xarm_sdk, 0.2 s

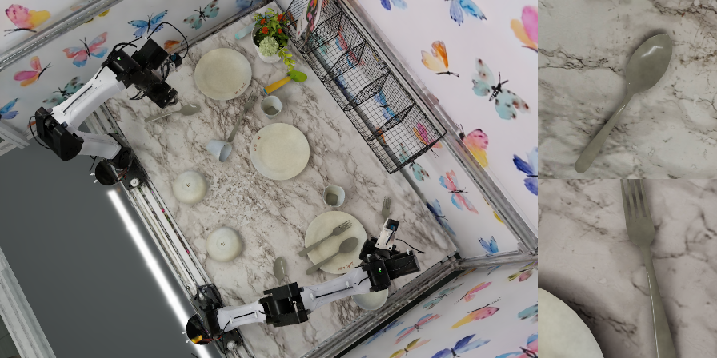R 544 -380 115, 47 34 -81, 59 -80 1, 29. L 238 362 190, 23 4 -97, 21 -98 1, 89. Camera 197 -303 1445, 13 20 -97, 84 -54 0
right.set_servo_cartesian([543.9, -379.5, 114.9, 179.3, -35.5, 36.8])
right.set_gripper_position(269)
left.set_servo_cartesian([238.3, 362.3, 190.5, 179.6, -13.8, 12.4])
left.set_gripper_position(817)

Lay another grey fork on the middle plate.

right.set_servo_cartesian([557.7, -381.2, 111.2, 175.6, -37.9, 44.0])
right.set_gripper_position(277)
left.set_gripper_position(829)
